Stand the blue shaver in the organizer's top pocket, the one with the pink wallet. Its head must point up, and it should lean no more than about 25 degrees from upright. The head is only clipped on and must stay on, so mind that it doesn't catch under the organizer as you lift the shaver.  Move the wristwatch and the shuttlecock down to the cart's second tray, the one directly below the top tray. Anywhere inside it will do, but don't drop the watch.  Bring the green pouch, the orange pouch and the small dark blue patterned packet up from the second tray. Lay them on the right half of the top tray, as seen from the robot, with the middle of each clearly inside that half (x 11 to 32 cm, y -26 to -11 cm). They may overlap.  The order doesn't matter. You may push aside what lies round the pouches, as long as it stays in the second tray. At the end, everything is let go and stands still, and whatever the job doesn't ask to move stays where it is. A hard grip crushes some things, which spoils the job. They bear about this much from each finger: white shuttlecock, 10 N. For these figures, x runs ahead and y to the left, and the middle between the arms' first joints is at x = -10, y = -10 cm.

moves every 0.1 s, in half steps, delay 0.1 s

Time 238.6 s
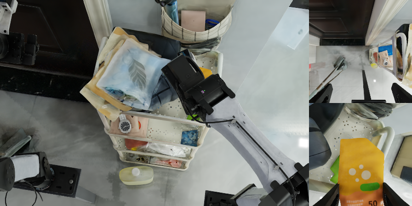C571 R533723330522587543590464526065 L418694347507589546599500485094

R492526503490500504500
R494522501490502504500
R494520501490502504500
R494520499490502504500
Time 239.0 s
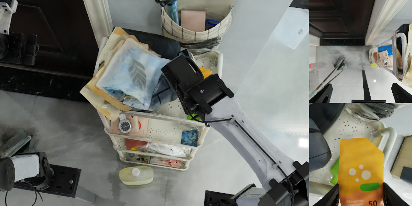C571 R532724331522587543589464527065 L418694347507589546599500485094

R494520499490502504500
R494516499492500503500
R496508499
hold
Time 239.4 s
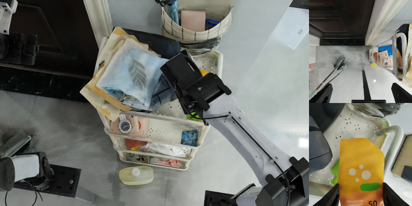C571 R532726331522589540590465528065 L418694347507589546599500485094

hold
hold
hold
hold
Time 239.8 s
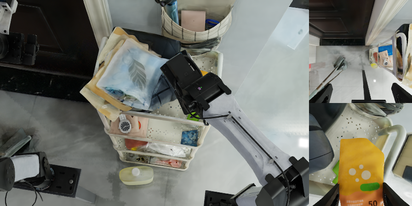C571 R531727330521590539590467528065 L418694347507589546599500485094

R496512501
R490526500
R488538500
R490546498
R490542498
R491542495
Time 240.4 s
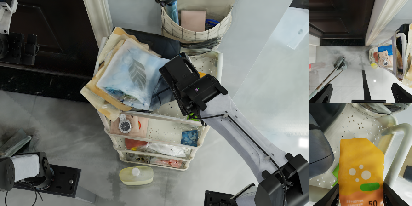C571 R530730331521589540590466527065 L418694347507589546599500485094

R496548488
R499554480494502499500
R503542481491502497500
R503534483493502495500
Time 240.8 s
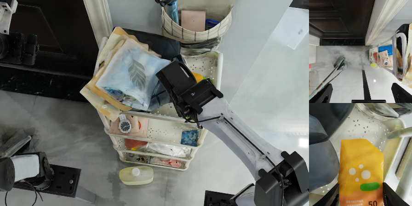C571 R528735332519589542591468527065 L418694347507589546599500485094

R504526487495502497500
R504526485
R502526488
R500526488
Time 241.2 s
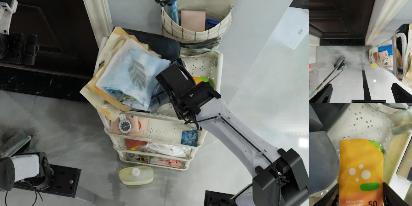C571 R528738331519589540591468527065 L418694347507589546599500485094

R500528488
R502524488497500494500
R504518489497500494500
R504514489497500494500
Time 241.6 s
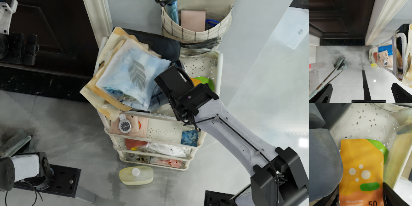C571 R528741330519589540591468527065 L418694347507589546599500485094

R506512489497500494500
R506512489497500494500
R506512489497500494500
R507510491
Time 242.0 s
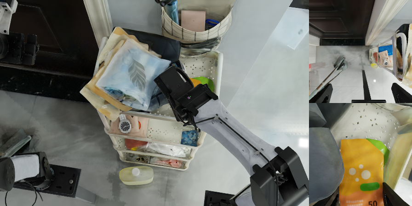C571 R527741330519590540591468527065 L418694347507589546599500485094

R507506493
R508504497
R508502497
R506502499
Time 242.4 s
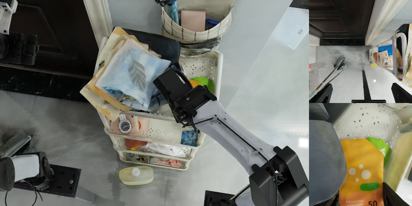C571 R527742330520590540591468528065 L418694347507589546599500485094

R506500499
R504500497
R504500497
hold
R504500497
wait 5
